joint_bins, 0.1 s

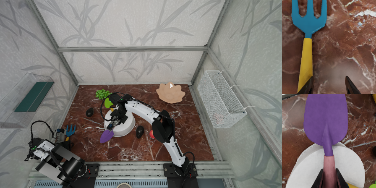R joints 50 125 115 -67 -24 -101, 250 110 133, -18 43 -89, 45 84 31, 21. L joints 64 61 27 -46 26 52, 138 420 44, 45 -5 -89, 14 -98 13, 51. Camera -126 -63 886, 64 0 -76, 0 -100 0

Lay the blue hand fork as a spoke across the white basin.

128 131 132 126 127 125 25 129 132 129 129 128 130 137
